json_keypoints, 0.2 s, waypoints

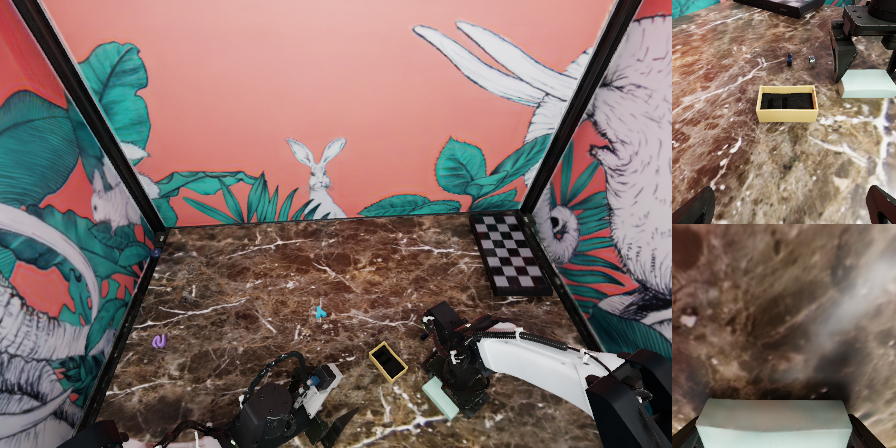R 213 -197 17, 0 0 -100, -83 -56 0, 79. L 205 35 74, 52 -75 -41, -82 -57 0, 94. Camera -43 24 804, 70 0 -72, -4 -100 -3
{"right": {"points": [212.9, -196.4, 136.6, 254.1, -168.9, 16.5, 171.7, -224.2, 16.6]}, "left": {"points": [142.2, 124.6, 123.3, 157.6, 2.2, 74.1, 251.4, 66.9, 74.5]}}

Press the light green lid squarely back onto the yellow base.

{"right": {"points": [212.5, -195.7, 175.0, 252.5, -168.7, 54.8, 171.4, -223.3, 55.3]}, "left": {"points": [142.1, 124.6, 123.3, 157.5, 2.0, 74.2, 251.5, 66.9, 74.5]}}
